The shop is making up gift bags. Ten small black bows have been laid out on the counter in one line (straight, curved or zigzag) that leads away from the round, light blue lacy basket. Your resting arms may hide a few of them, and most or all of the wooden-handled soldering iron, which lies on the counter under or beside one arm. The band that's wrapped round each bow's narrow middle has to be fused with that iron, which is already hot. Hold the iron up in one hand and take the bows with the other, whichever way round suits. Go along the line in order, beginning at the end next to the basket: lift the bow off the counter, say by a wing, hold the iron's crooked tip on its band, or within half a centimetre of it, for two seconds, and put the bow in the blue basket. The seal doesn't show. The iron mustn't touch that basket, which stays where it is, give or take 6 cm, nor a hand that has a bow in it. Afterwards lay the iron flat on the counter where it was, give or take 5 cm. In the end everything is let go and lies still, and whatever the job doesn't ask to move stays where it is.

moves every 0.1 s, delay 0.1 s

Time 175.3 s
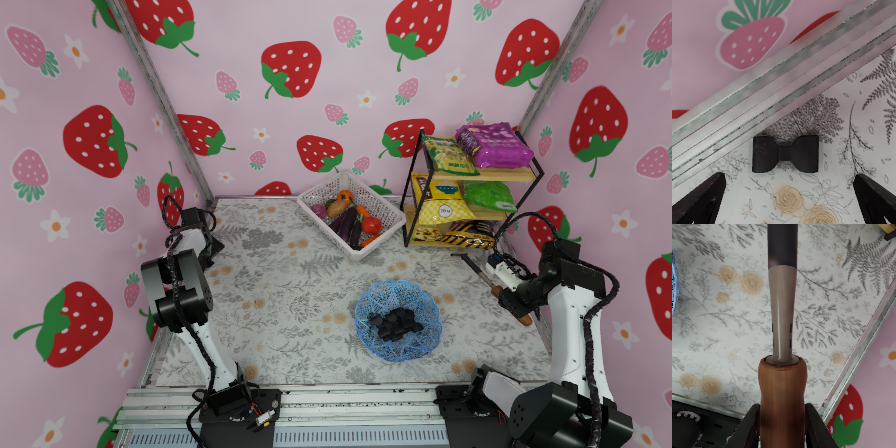C551 R608681328502595530588485545029 L383712382464590525556499583089

hold
hold
hold
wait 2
R501496508501498495490 L499504504502500500500
R502492516503496490490 L498509507504500501500
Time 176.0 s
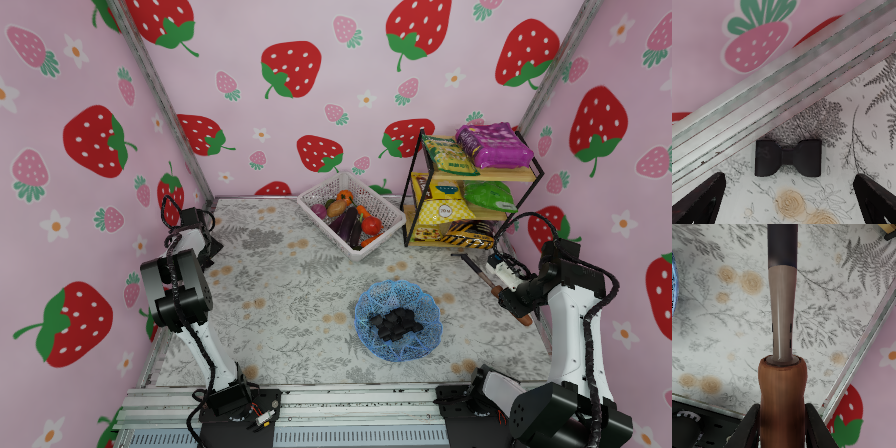C551 R608681328502595530588484545029 L382712382463590525555499584089

R489484534508487483490 L499518504502500501500
R479477548512480478490 L501527498500500500500
R457474557519471475490 L503529494
R444473561525467474490 L503525494
R431483547528465477490 L502519495498501499500
